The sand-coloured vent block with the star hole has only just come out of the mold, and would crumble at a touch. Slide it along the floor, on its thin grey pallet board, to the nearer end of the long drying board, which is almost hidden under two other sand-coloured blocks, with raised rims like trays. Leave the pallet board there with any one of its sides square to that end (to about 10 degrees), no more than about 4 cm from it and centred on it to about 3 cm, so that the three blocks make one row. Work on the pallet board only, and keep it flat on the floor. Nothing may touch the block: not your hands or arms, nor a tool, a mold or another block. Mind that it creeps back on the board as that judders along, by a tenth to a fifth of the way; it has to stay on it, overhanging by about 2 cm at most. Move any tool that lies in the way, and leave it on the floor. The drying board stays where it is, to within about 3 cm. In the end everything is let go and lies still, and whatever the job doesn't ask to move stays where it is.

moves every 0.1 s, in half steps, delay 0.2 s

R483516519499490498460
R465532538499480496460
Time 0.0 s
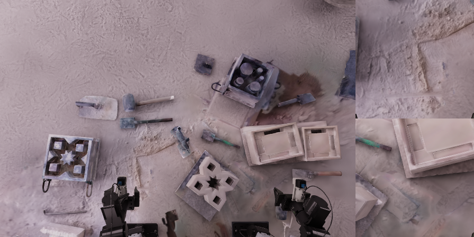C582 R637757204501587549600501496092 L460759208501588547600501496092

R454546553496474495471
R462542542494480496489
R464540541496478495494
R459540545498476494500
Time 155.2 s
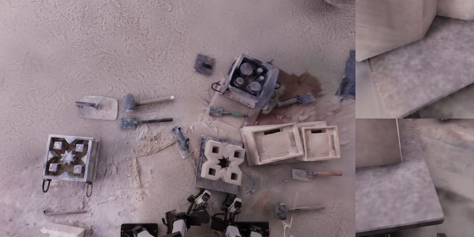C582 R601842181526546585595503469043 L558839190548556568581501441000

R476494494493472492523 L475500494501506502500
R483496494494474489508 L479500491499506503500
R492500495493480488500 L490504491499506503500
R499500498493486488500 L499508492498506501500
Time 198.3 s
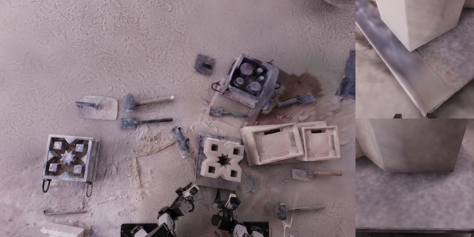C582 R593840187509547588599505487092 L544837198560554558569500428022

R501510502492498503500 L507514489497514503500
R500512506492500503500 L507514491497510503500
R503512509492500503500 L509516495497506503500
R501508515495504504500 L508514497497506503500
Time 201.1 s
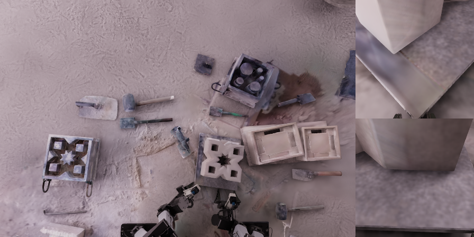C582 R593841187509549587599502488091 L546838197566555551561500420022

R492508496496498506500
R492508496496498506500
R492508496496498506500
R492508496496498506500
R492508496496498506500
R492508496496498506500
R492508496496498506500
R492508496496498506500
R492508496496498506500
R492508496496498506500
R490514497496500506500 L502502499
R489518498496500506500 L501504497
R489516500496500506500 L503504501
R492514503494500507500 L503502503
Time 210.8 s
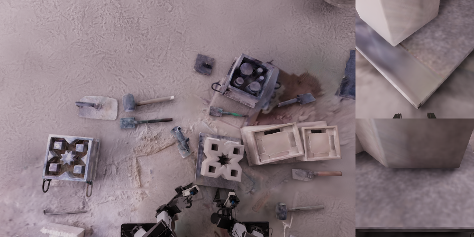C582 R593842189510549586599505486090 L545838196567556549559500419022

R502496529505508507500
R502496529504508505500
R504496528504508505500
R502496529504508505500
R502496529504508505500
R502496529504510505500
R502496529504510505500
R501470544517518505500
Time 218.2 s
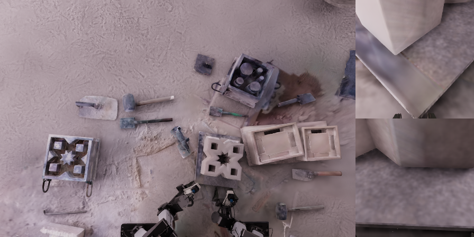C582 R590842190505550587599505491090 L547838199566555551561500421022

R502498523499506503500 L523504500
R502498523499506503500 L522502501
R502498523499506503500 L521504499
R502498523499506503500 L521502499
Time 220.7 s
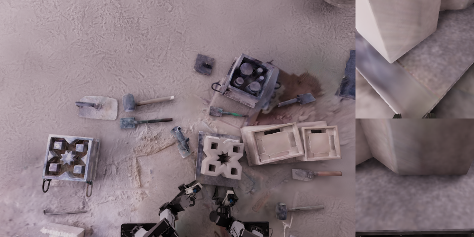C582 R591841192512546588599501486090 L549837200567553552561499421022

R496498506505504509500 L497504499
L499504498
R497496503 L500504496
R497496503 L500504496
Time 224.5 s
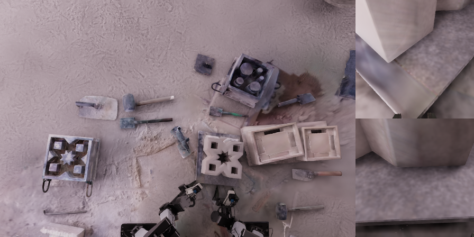C582 R591841191509548587599507486091 L550837199568552552561500421022

R503504503
hold
hold
hold
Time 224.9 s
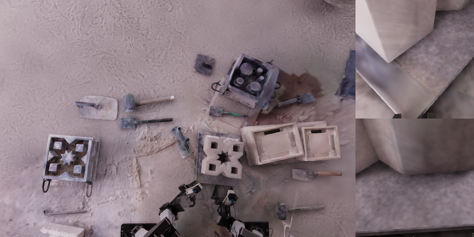C582 R590840193508545589598511485091 L550837199568552552561500421022

R500502500492488490500 L492506495498496505500
R499508496485476482500 L485510493495490510500
R497508492486476484500 L489512498497490510500
R495508491488480490500 L498502505500492504500
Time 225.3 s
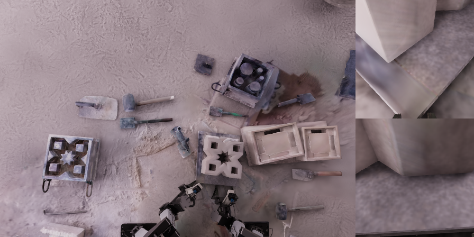C582 R590840193508546589599509487091 L549838199567553552561500421022

R496506501490490497500 L503500509
R497506510492496503500 L506500511
R497504510493498505500 L506500511
R497504516494500507500 L512502509499498503500
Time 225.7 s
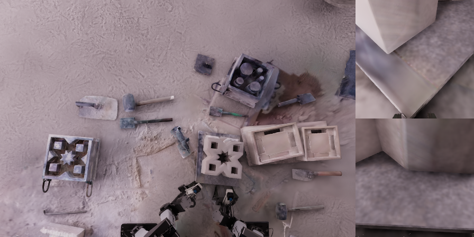C582 R590841192505549587600501494091 L549839199565555552563500422022

R497502520495502508500 L517504505498502501500
R496502525495504508500 L522504502
R496500529495506510500 L526506501496504500500
R497500531495506510500 L526506501496506500500
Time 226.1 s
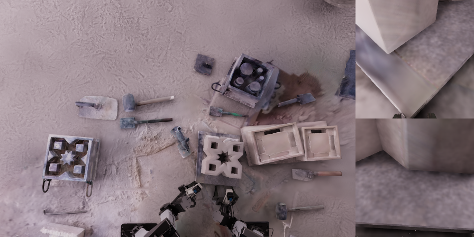C582 R590841192505549587600501494091 L549839199565555552563500422022

R494500530497506510500 L528506500497506499500
R495500532497506510500 L526506501497506499500
R497500531497506510500 L526506501496506500500
R496500529497506510500 L526506501496506500500
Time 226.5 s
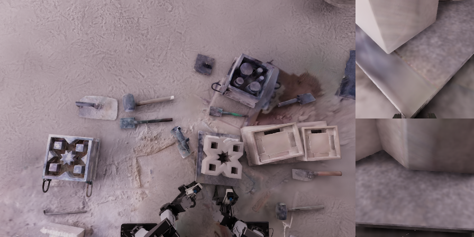C582 R590841192504550587600501494091 L549839199565555553563500422022

R494500530497506510500 L528506500497506499500
R497500531499506509500 L526506501497506499500
R495500532499506509500 L526506501496506501500
R496500529499506509500 L526506501496506501500
R497500531499506509500 L528504500497506499500
R496502529499506509500 L529504502497506499500
R496502529497506510500 L526506501497506499500
R497502531497506510500 L526506501497506499500
R497500531499506509500 L526506501497506499500
R495476551511514507500 L526506501497506499500
R494454570523520504500 L526506501497506499500
R493446575525522506500 L526506501497506499500
R495416591540528504500 L562470505503514486500
R499386607553536504500 L596434507509522471500
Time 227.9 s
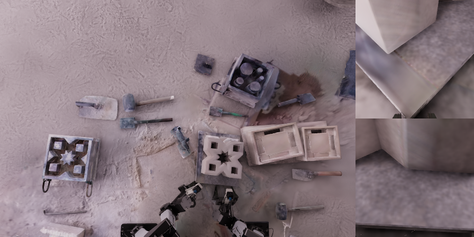C582 R590841193506551586600500493091 L549839199565555553563500422022

R500388604552534502500 L595436508509522473500
R500500500500500500500 L500500500500500500500
R500500500500500500500
R496510495 L499498496
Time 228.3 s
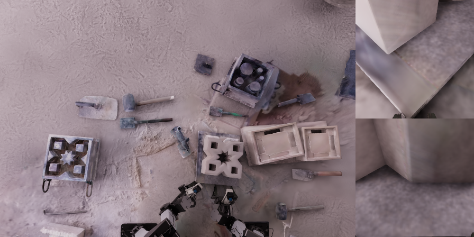C582 R589838195509545589599504488091 L549839199565555553563500422022

R496510495 L499498496
R498510494 L499498496
R497508492 L499498496
R497508492 L499498496
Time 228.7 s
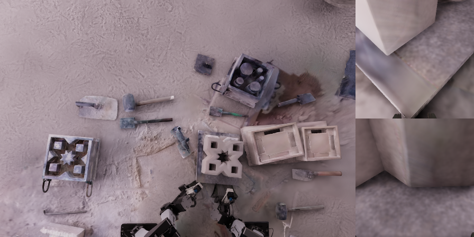C582 R589838196510543590599505487091 L550839199565555553563500422022

R495510474487486500500 L496496501500498500500
R495512457478474499500 L495494508501494502500
R492510460479476501500 L495494508501494502500
R489516481489484504500 L495494508501494502500
R484522497495490504500 L496492508
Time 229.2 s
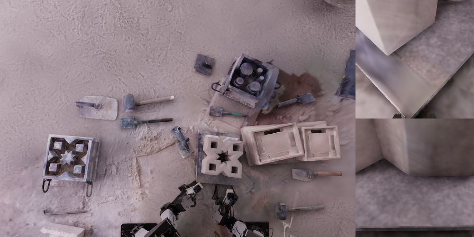C582 R590839192506548587600503492091 L550839199565555553563500422022

R495522498496494500500 L496492508
R504514499496496495500 L496494508
R502504506 L496494508
R504506511 L501496508
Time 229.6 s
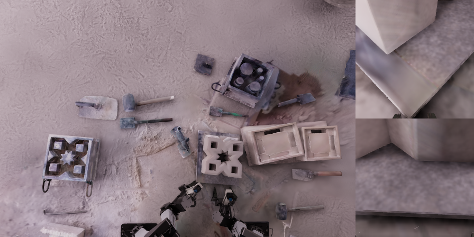C582 R588842191501551586600506496091 L549839199565555553563500423022

R506506515495500498500 L505496509
R506506511494500496500 L507496508
R504504511495500498500 L514500508
R502504512496500500500 L518502508500500500500
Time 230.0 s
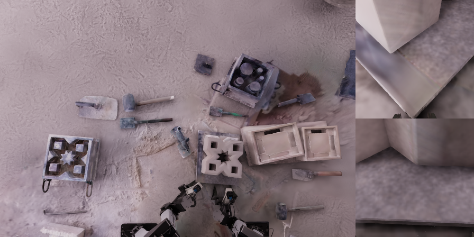C582 R588842193501551586600507495091 L549839199563556554564500424022

R501504515 L522508507
R501506519496502500500 L519514506498502501500
R501506519 L517514505
R501504519 L517514505
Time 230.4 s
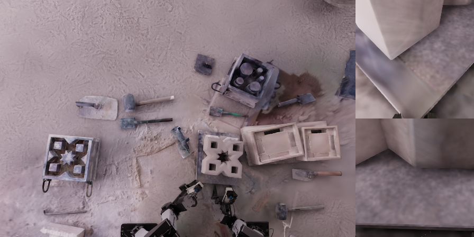C582 R588842194501551586600507494091 L550838200563555554565500424022

R501504519 L517514505
R501504519 L517514506
R501504519 L517514506
R501504519 L517514505
R501504519 L517514506
R501504519 L517514506
R501504519 L517512506
R501504519 L517514505
R501504519 L517514506
R501504519 L517514505
R501504519 L517514505
R498484541507510502500 L517514506
R496464565519520506500 L517514505
R496462570522522507500 L517514505
R495428589535530508500 L548476514504508488500
R495396608548534508500 L580438522510514475500
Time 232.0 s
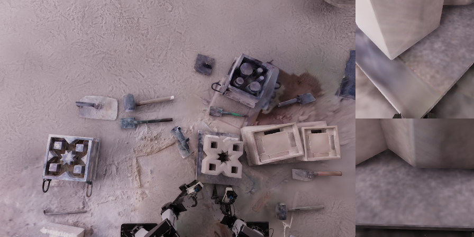C582 R588842194502551586600507493091 L550838200563555554565500424022

R495398608546532509500 L579440522510514475500
R495386608549534505500 L593420526514516469500
R500500500500500500500 L500500500500500500500
R500500500500500500500 L500500500500500500500
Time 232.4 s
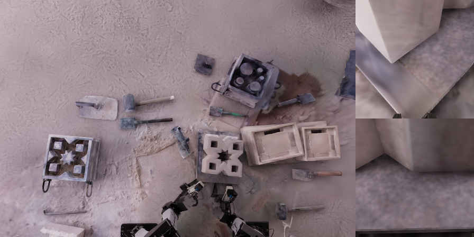C582 R589842196505550587599507491091 L551838202563555555566500425023

R502504495
R502502495 L504498499
R503502497 L504498499
R503502497 L504498499
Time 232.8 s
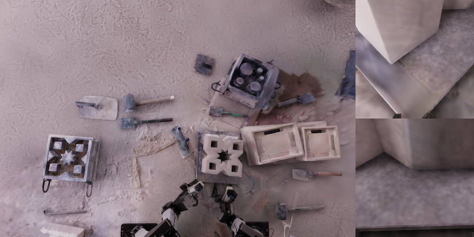C582 R589842196505550587599508490091 L551838202563554555566500425023

R504502492498490494500 L495502493
R505502490495484491500 L489506487500500500500
R505504490494484489500 L492508490
R502502493495488491500 L496512495
R499506503494492496500 L503510501
R501508508494496500500 L505510502
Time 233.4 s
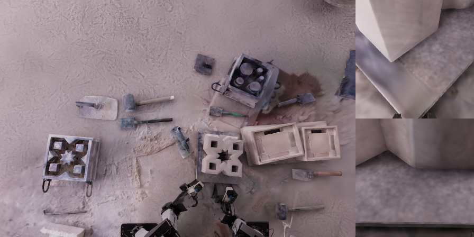C582 R589842195502549587600505494091 L551838201563554555566500425023

R503508508493498498500 L506510504
R503510508495498498500 L510514505499502503500
R502508512496500500500 L515518507
R502510516 L517522506495502504500
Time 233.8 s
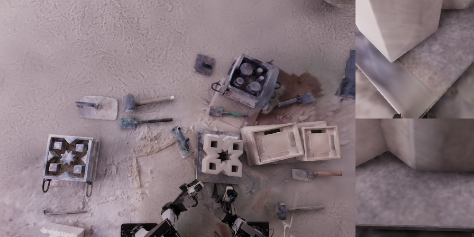C582 R589842196501550587600506495091 L551837201564554555566500425023

R503508520494502500500 L515528505495504504500
R503508520 L515526505495502504500
R503508520 L515526505495502504500
R503508520 L515526505495502504500
R503508520 L515526505495502504500
R503508520 L515526505495502504500
R503508520 L515526505495502504500
R503508520 L515526505495502504500
R503508520 L515526505495502504500
R503508520 L515526505495502504500
R503508520 L515526505495502504500
R503508520 L515526505495502504500
R503508520 L515526505495502504500
R503508520 L515526505495502504500
R498486541505510502500 L515526505495502504500
R496466563515516507500 L515526505495502504500
R493456575520520508500 L515526505495502504500
